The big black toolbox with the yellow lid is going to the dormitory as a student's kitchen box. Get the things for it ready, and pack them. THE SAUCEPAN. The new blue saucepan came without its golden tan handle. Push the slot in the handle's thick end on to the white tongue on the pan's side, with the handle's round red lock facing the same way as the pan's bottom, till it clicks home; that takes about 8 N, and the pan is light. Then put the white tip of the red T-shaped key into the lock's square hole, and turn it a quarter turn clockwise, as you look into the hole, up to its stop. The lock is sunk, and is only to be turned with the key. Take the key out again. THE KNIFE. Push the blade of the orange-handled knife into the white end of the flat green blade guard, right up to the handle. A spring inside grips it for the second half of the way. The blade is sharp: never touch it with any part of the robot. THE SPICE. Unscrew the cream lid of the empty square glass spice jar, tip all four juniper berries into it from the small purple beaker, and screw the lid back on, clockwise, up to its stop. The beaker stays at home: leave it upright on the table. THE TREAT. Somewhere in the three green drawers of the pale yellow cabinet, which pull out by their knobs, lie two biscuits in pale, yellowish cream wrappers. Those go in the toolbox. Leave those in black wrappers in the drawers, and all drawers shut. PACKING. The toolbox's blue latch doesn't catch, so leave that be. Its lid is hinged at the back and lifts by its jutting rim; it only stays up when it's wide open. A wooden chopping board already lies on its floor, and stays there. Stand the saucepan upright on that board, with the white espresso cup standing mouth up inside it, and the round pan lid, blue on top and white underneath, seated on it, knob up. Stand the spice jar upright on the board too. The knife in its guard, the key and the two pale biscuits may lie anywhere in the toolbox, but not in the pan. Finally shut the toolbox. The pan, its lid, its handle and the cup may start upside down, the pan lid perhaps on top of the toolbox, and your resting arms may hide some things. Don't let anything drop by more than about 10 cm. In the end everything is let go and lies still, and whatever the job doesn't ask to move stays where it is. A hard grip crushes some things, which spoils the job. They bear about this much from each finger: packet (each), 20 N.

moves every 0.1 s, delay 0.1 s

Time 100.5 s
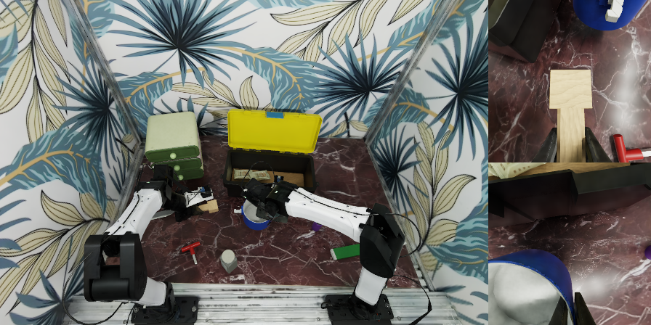C552 R529700355511592538598497480005 L466700356553582521527507404023

R490495512500493498495 L501498487494500508490
R491497511500494498495 L501499489495500507490
R490497511500495498495 L501498491496500507490
R490498510500496499495 L500498493496500506490
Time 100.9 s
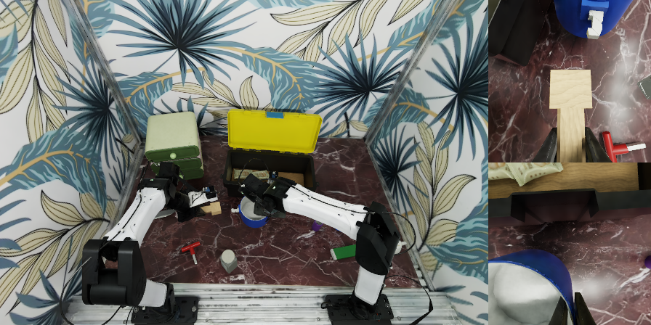C552 R527698358510592539599494487005 L469697353550585517525505403023

R491498510501496499495 L500498494497500506490
R491498510501496499495 L500498493497500506490
R491497510501496500495 L500498493497501506490
R491498509 L498500495497500506490
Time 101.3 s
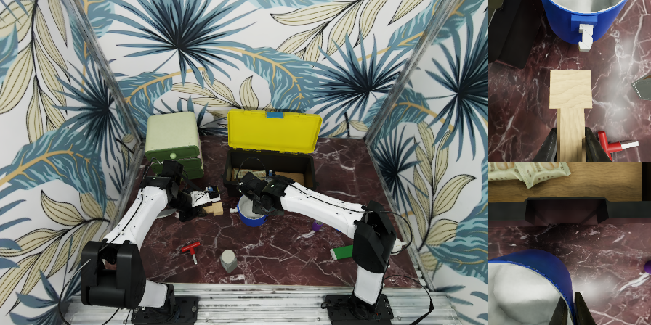C552 R525697359510591539599493491005 L471695352548586515523504403023

R493499508 L496502497498499505490
R494500507 L495505497498499505490
R494501507 L495505497498499504490
R493501507 L495505497498499504490
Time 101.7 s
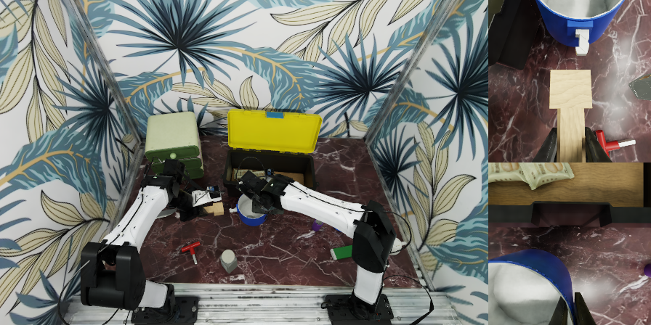C552 R525697359510591540599492493005 L471694352547587514522504403023

R493501506 L496505497498499504490
R494500505 L496504497498499504490
R496500503 L497503498
R497499502 L498502499
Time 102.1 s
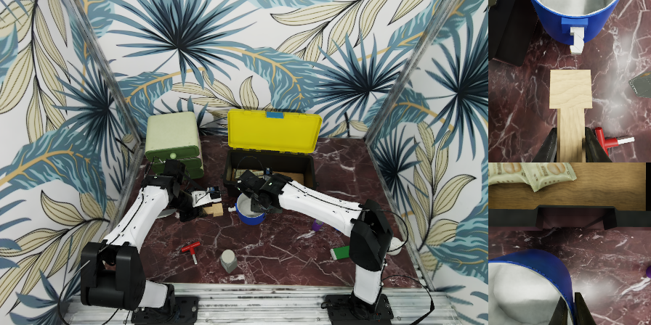C552 R524697361510591540599493493005 L470694351545588514523503403023

R498500501
hold
hold
hold
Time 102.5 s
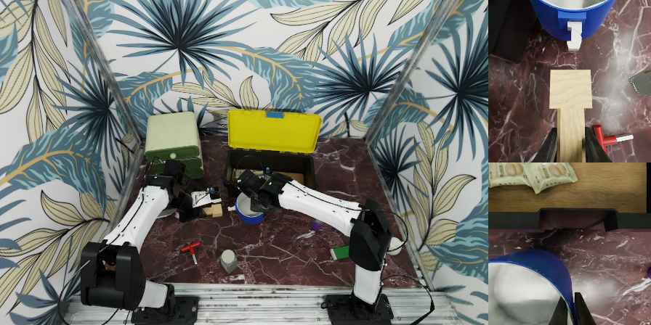C552 R523697361509591540600493493005 L470695351544589513523503403023

hold
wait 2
L505499502
L508497503500501501490
L511496504
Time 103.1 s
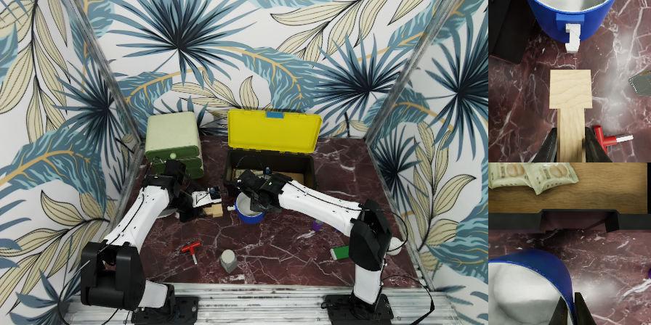C552 R523697361509591540600494493005 L471694351544589513523503403023

L511497504500501502490
L506500503
L502502502
L499503501
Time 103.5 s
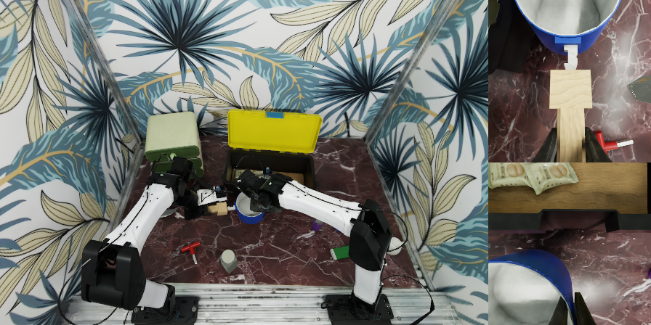C552 R523697361509591540600494493005 L474693352543589513521505402023

L498504501
L501504501
R499501499 L504503502
L504502502
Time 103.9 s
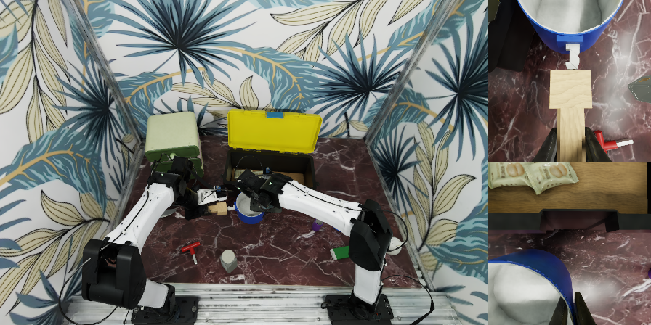C552 R523697361509591540600494493005 L474693352542590513521504402023

L502501502
hold
hold
L500501502
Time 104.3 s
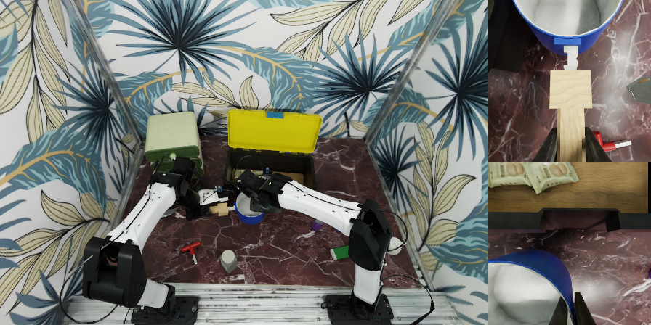C552 R523697361509591540600493493005 L475694352542590512522503402023

L501502502
L501503502
L501504502
L501504502
L501505501
L501506501
L501507500
L502508500
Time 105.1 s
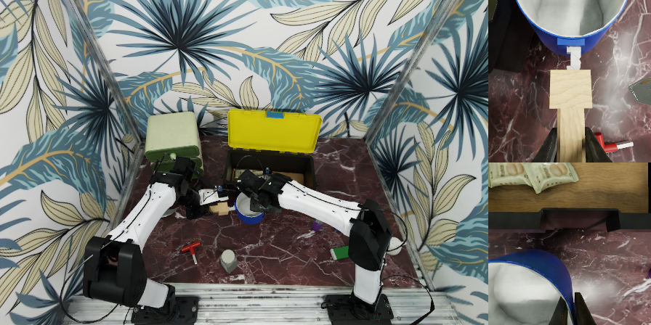C552 R523697361509591540600493493005 L475694352542590513522503402023

L502509499
L502510498
L502511498
L501510498
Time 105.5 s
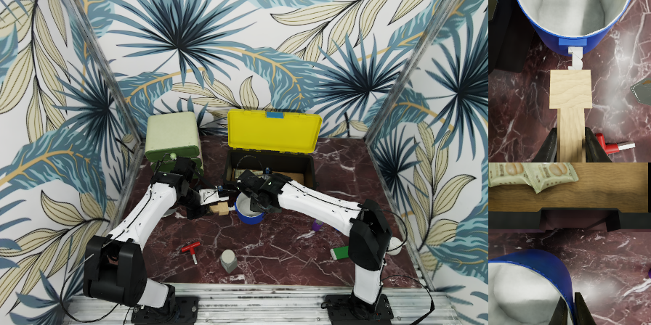C552 R523697361509591540600493493005 L475694353542590513522504402023

L501508498
L502507498500501498490
L503508498500501496490
L504508498500501494490
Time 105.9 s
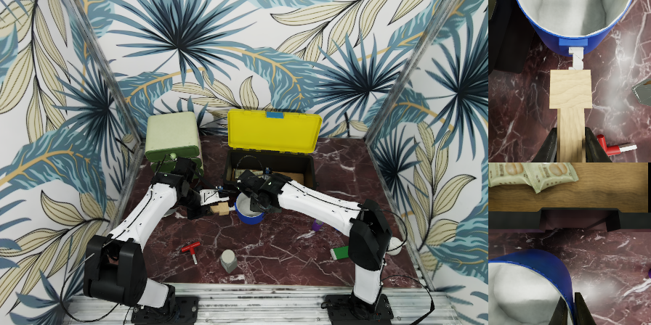C552 R523697361509591540600493493005 L476695353542590513522504402023

R500498501 L505507498501501492490
R499497502 L507505498501501490490
R498497502 L506504499502501489490
R496497502 L507502499502501488490
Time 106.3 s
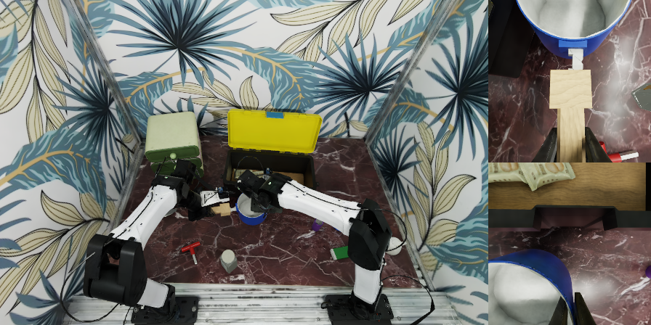C552 R524698361511592539599492493005 L477697353547587513522503402023

R496497502 L508501499503502488490
R496497502 L507500498503502490490
R496497502 L505499498503502493490
R497497501 L503498498503502495490
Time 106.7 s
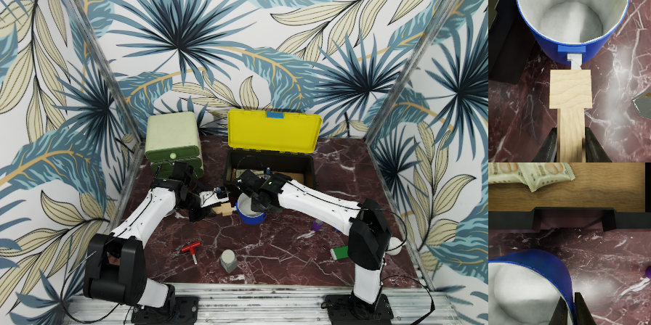C552 R524698361510591539599492492005 L478698353554583514522502403023

R498498501 L501498497502502496490
L501499496502502497490
L500500496501502497490
L501500496
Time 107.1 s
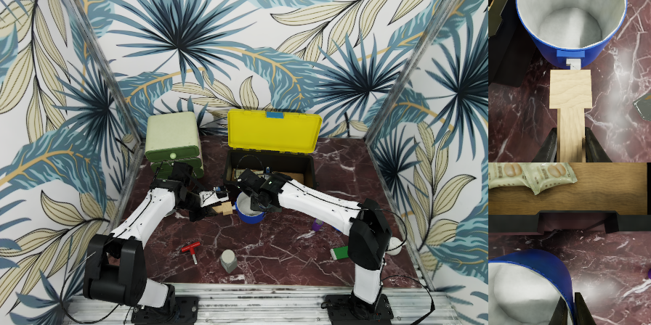C552 R523697362509591540599493493005 L479697354555582515522503403023

L501500496
L501500496
L501499497
L502499497
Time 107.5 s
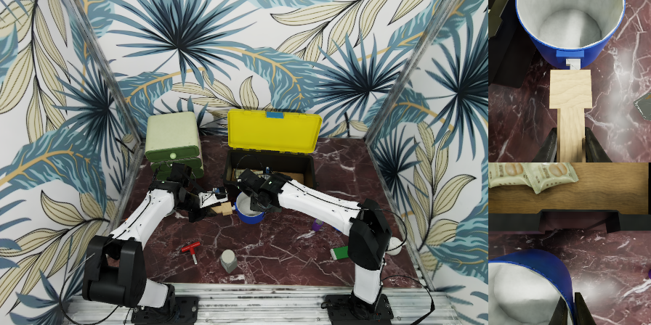C552 R523697361509591540600493493005 L478697353556581516521504402023

L502499498
L502499498
L502499498
L502499498
L501499499
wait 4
R493498499500500502495 L506496500501501498490
R486497498500498505495 L512493501502502495490
R478497497500497508495 L516489502503503493490
R472497497500496511495 L519487504504503492490
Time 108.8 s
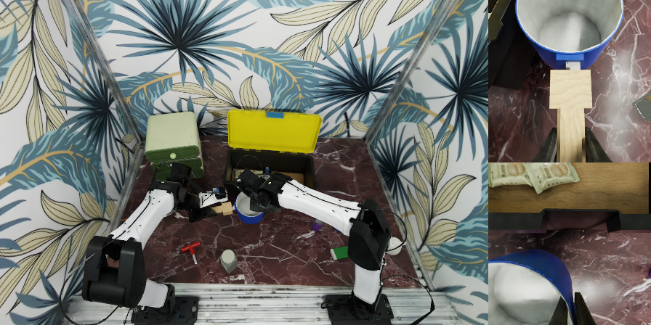C552 R523697361509591540600493493005 L479697353557580516521504402023

R465496497500495514495 L524484504504504490490
R458495496500494517495 L530481504505505489490
R451494496500493519496 L534478506506507487490
R447493496500492521495 L535476507507507486490
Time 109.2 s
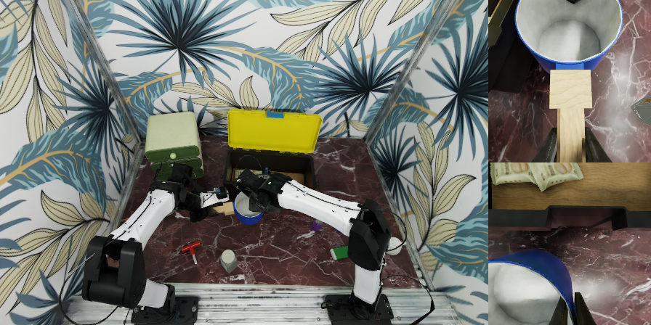C552 R522697361507592539600495494005 L480696353558580515521504402023

R448492497501492521495 L534475508508507487490
R448492497501492521495 L534475508508507488490
R448492497501492521495 L534474509508507489490
R447492497501493521495 L534474510508507489490
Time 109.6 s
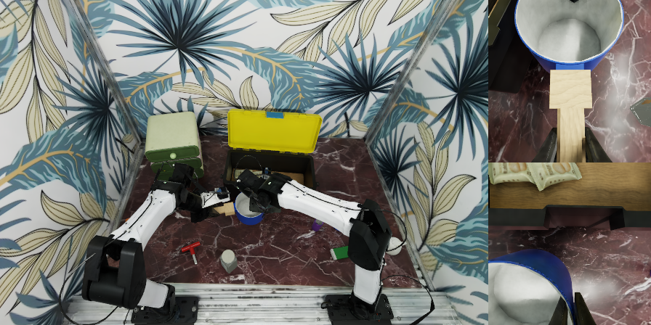C552 R522697361508592539600494494005 L481697353558580515521503402023

R447492498501493522495 L533473511508507490490
R446492498501493522495 L534473511508507491490
R446492498501493522495 L534473511508507491490
R446493498501492521495 L534474511508507490490
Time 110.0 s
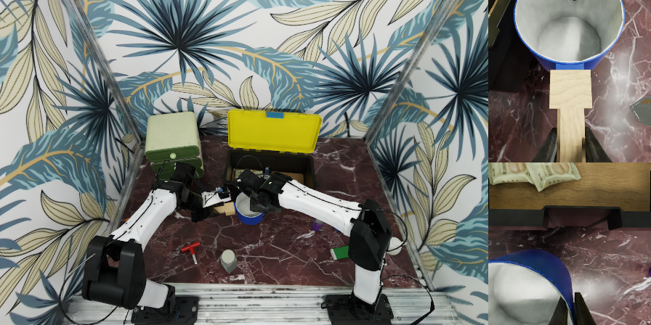C552 R523697361508592539600494494005 L481696353556582515521503402023

R445494497501492521495 L534475510507507489490
R445494497501492521495 L534475510507507488490
R445494497501492521495 L534476510507507488490
R446494497501492521495 L534476511508507487490
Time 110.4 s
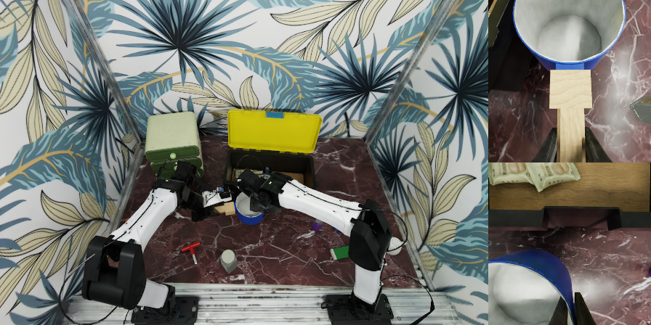C552 R523696361508592539600494494005 L481696353554583515521504402023

R446494497501492521495 L534476511508507487490
R446494497501492521495 L534476510507507487490
R445494497501492521495 L534476510507507487490
R447495499501493521495 L533477511508507487490
R449495500502494520495 L533479512507507486490
R450496501502494520495 L533480513507506485490
R452497502502495519495 L532481513507506485490
R453497502502495519495 L530482513507506485490
R454497503502495519495 L529482513507506485490
R454497503502495519495 L529482513508506485490
R454497502502495519496 L529482512507506485490
R454497502502495519495 L529482512507506485490
R454497502502495519495 L529482512507506485490
R454497502502495519495 L529482512507506485490
R454497502502494519495 L529482512507506485490
R454497502502494519495 L529482512507506485490
R454497502502494519495 L529482512507506485490
R454497502502495519495 L529482512507506485490
R454497502502494519495 L529482511507506485490
R462498502502496515495 L524486510506505487490
R471499502502497512495 L518490508505504489490
R479499503502498509495 L514493506503503490490
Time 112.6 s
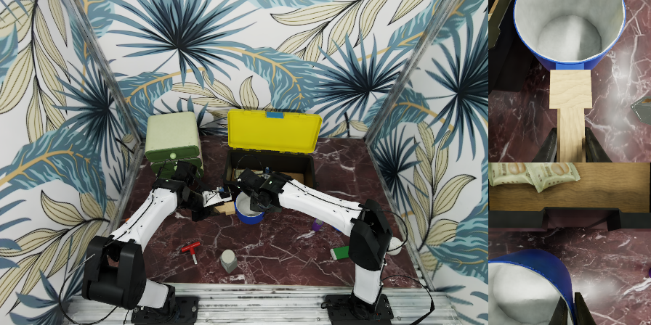C552 R523696361508592539600494494005 L481696353555582515521504402023

R484500503502499507495 L511496505502502492490
R487500502501499505495 L509497504502501493490
R491501502501500504496 L507499503502501495490
R494501502501500502495 L505501502501501496490
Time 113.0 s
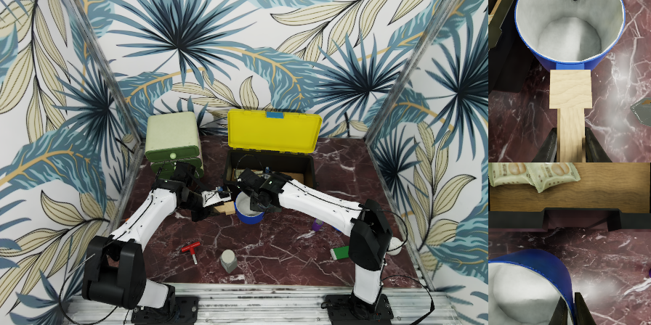C552 R523696361508592539600494494005 L481696353556581515522503402023

R497501502501501501495 L503501502501500498490
R500501503 L501502502
R502501503501502499495 L499503501500499500490
R502502503 L499503501
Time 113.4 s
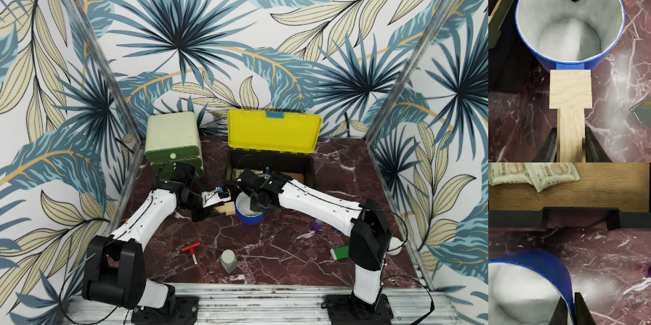C552 R523696361508592539600494494005 L481696353558580515522503402023

R503501503 L497503501
R504501503 L495503502
R504501503 L495503502
R503501503 L497502501
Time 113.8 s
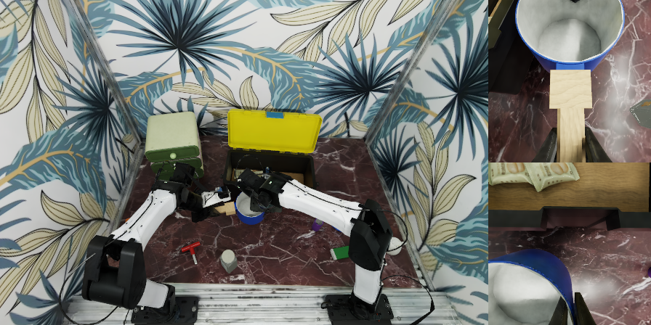C552 R523696361508592539600494494005 L481696353558580515522503402023

R503501502 L497502501
R503501502 L497502501
R503501502 L497502501
R503501502 L497503501
R503501502 L497503501
R503501502 L497502501
R503501502 L497502501
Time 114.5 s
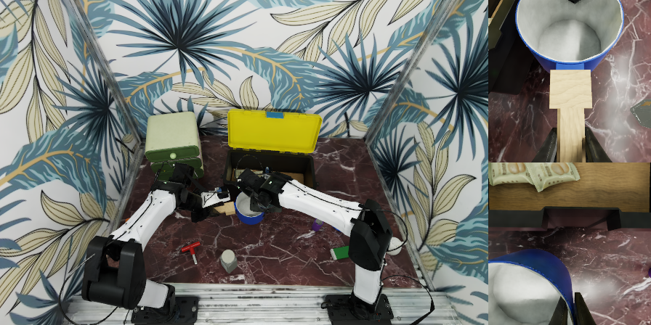C552 R523696361508592539600494494005 L481696353559579515521503402023

R503501501 L498502501
R503501501 L498502500
R503501501 L498502500
R503501501 L498502500
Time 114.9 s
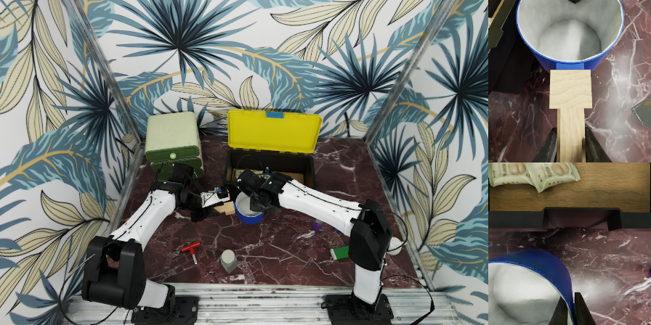C552 R523697361508592539600494494005 L481696353559579516521504402022

R503501501 L499502500
R503501501 L499502500
R503500501
R503500500
R503500500
R503500500
R503500500
R503500500
R503500500
R503500500
R503500500
R503500500
R503500500
R503500500
R503500500 L501501499
R503500500 L503501499
R503500500 L502501500500500501524
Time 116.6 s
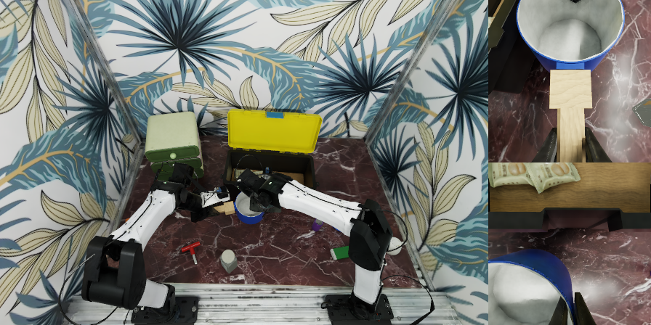C552 R523697361508592540600495493005 L481696353558580516522504402022

R502500500 L501501500500500501524
L501501500500500500521
R491501494497497503495 L503499504
R487501494497496505495 L503498504
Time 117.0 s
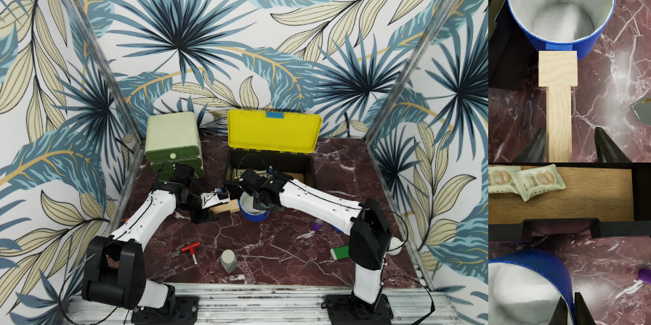C552 R527697363514590542599489489005 L480697352556581515522502402046

R486501494497496505495 L503498504
R488501495497496505495 L498491503
R489501496498497504495 L493485501
R491500496498497504496 L485473498
R493500497499498503495 L479461496502501499500
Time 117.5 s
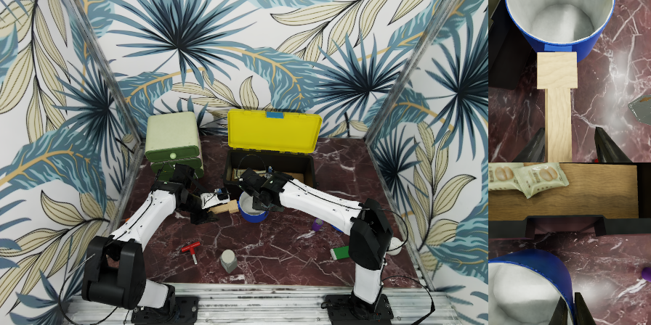C552 R526697362512591540599491490005 L480697351556582513522501402046

R495499498 L483463498504501498500
R503497492499499503495 L484465488503501500494
R510494486498500504495 L482469478501501502494
R513494485497501504496 L483471480500500502500
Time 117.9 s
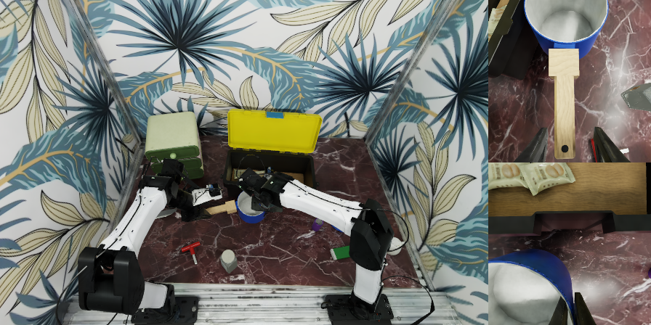C552 R525697361508592539599495491005 L474689349554583514523501403042

R516491481496502508496 L480475476500498506500
R520492477494504511496 L478484469499496510500
R521495478493504510495 L478490470498496511500
R519493480492506514495 L476502470497494513500
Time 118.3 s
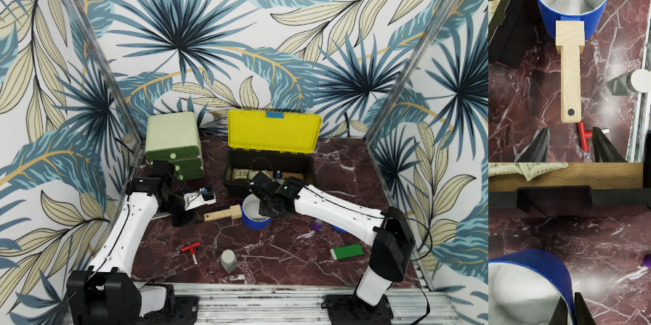C552 R530694354501593536600502492005 L469683342550586514525502403041

R518494481491507517495 L474517470494492516500
R514498483491506514496 L478519476494492514500
R510498484491506515496 L480524484495492515500
R506499486490506517495 L482530492496491515500
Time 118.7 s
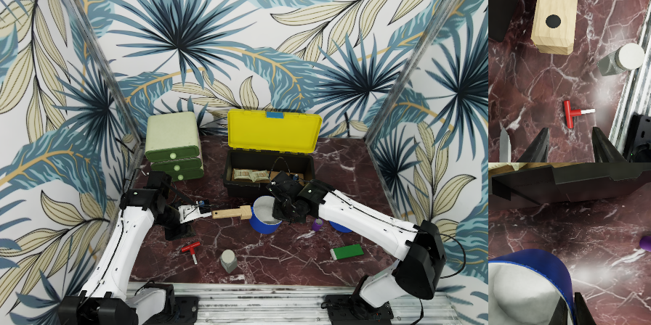C552 R536690348489595530598516487005 L463687332537592512530500405041

R506502486490505515496 L484531495497492514500
R505501488490506516496 L486533503500492513500
R501501489490505518496 L488533511502492513500
R500502491490505517495 L491531514503493511500
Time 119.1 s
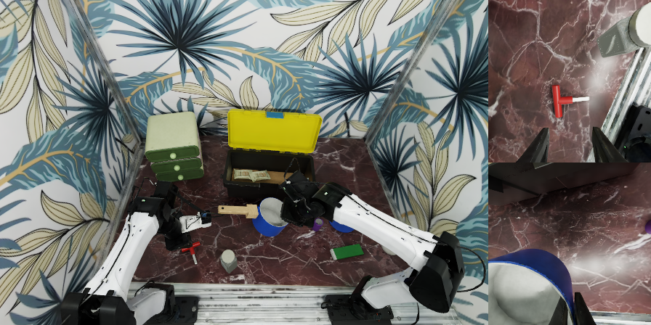C552 R540690344477595523594528480005 L459698327524597505536496407041

R499503491489505520496 L493528518503494509500
R497502490488505523496 L494526520504494508500
R496501492491504519496 L496517518505496505500
R494500493490504520496 L497508515505497503500
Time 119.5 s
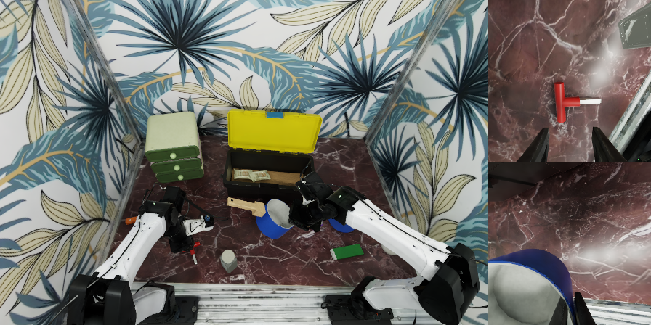C552 R543691341463592516587540470005 L457709329515599503540497408041

R492500494490504522496 L498500514505498502500
R493505494488505526495 L499499511504498501500
R494506496487505527496 L499499509503498501500
R490506499488504528495 L499498508503498501500
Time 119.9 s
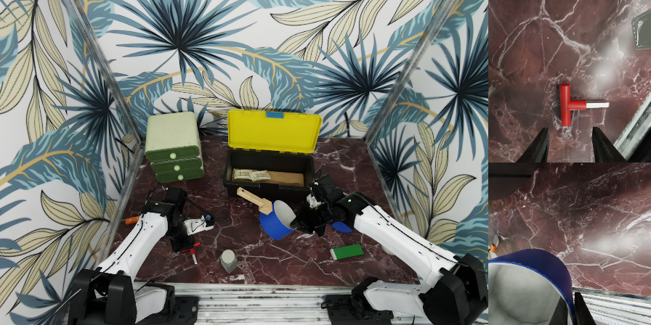C552 R544693339449585510576551460005 L457710331513599505541499409041

R487504501489503528495 L499498506
R486500502492502524496 L500498505
R486498502493501522496 L500498503
R487498503494501521496 L500498502
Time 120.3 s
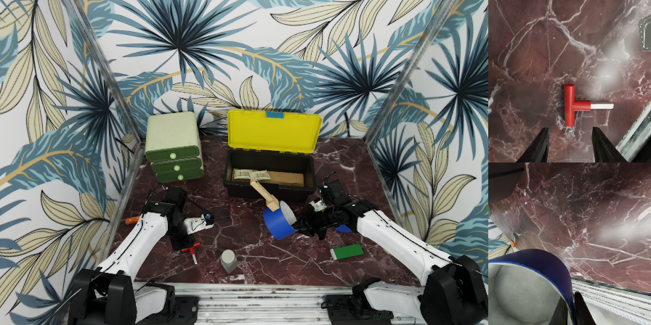C552 R544697338434575506562560449005 L457710332512599507542501409041

R490502503493501520496 L500498502
R491502502493500516496 L500498502
R491502502493500516496 L500498502
R492501501493500516496 L500499501
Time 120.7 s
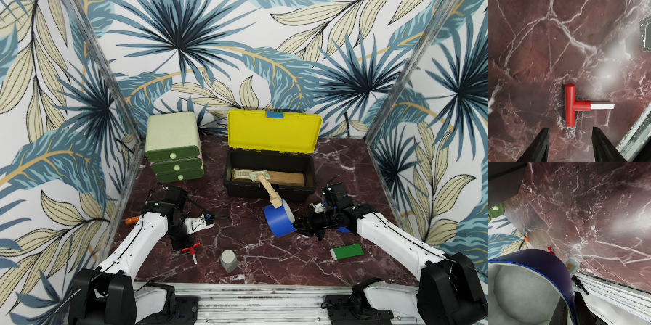C552 R543698339425566506552565444005 L457710332512599507542501409040

R493501500494500514496 L500499501
R494500500495499511496
R494497500497498508496
R495498500497498507496
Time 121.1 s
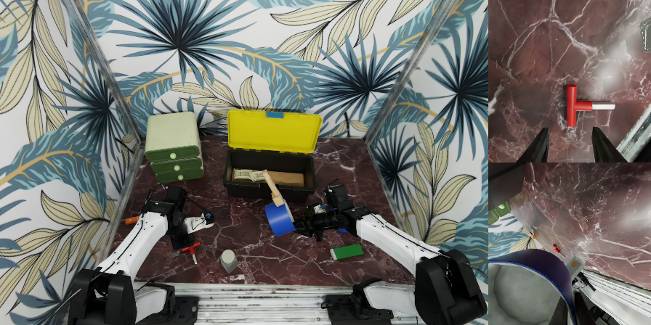C552 R542699340420560505546567442005 L457710332512599508542502409040

R496499499497498506495
R496499498497498506495
R497500498497498505496
R497499497498498503496
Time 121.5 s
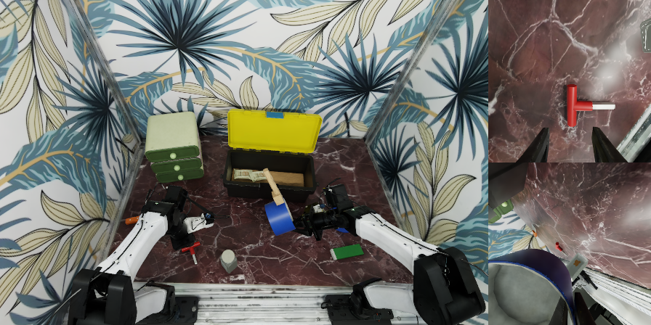C552 R541699340418557504544568441005 L457710332512599508542502409040

R498499498
hold
hold
hold
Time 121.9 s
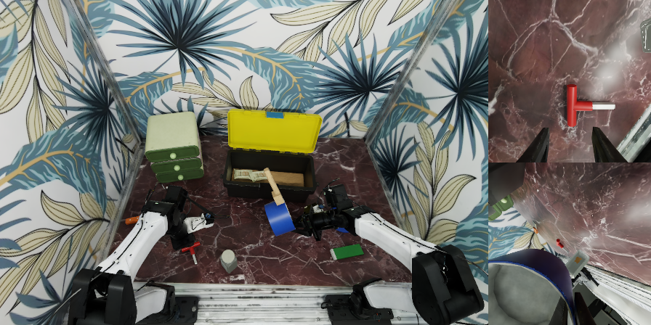C552 R541699339417555502543568440005 L457710332512599508542502409040

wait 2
L502506500500501499500
L504512500
L507523500
L509532499500501498500
L509536499
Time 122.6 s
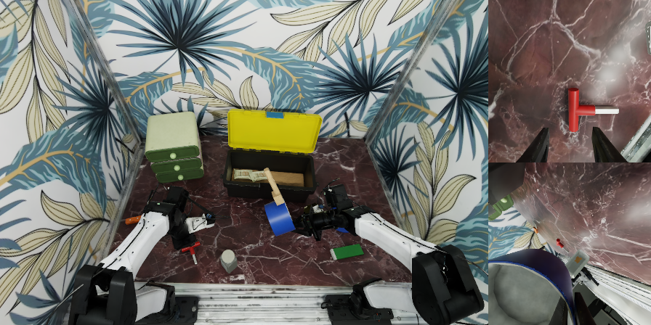C552 R541698339417555502543568441005 L457713333513599508541502409040

L509536502
L509530504502499497500
L508525505502499498500
L507518504502499498500
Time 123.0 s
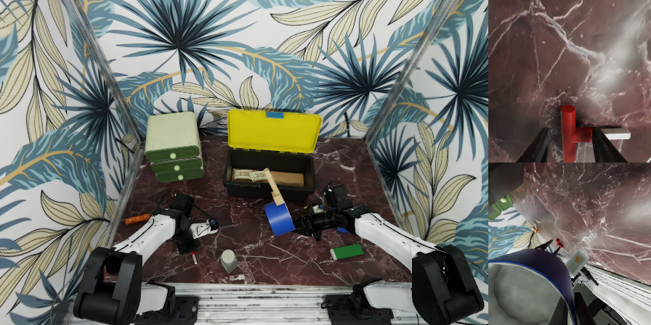C552 R541699339417555502543568441005 L459723333513599506541500409040

L506514502
L504509498
L502507496
L502506494
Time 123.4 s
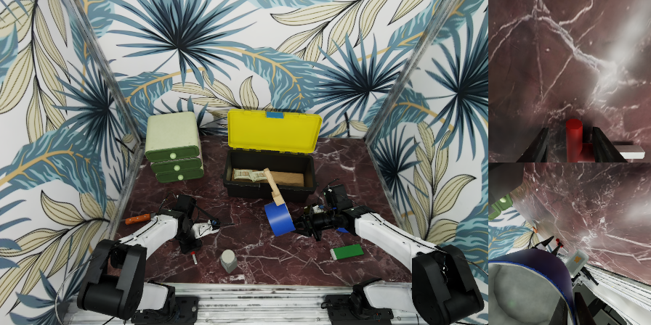C552 R541699339417555502544568440005 L460726335513599508541502409040

L502506493
L502506493
L501506492
L501504494499499499460
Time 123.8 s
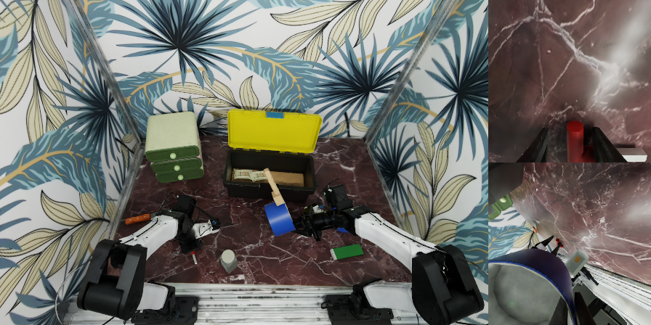C552 R541699339417555502544568440005 L460726334513599508541502409040

L501502496499500499460
L501498497499500499484
L501498498500500499487
L501498498500500499487
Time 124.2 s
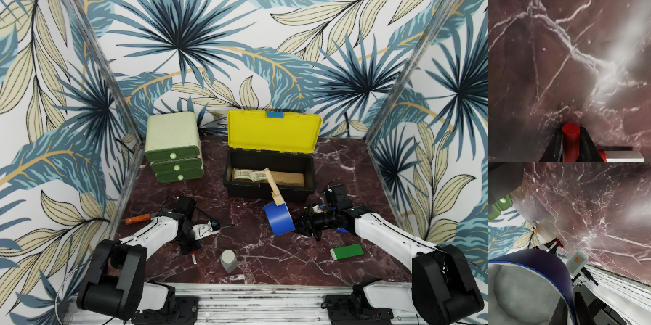C552 R541699339417556502544568441005 L460727334514599508541502409014

L501498498500500499487
L501494498
L501489498
L501481498
L501474499
L502472502
L502475501
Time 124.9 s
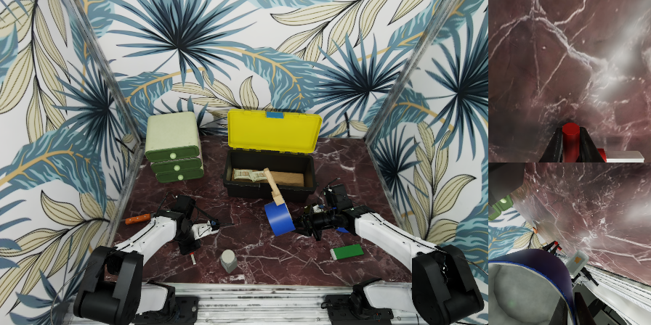C552 R541699339417556502544568441005 L460723333514599508541502409014

L501484498
L500490497
L501492499
L501492502
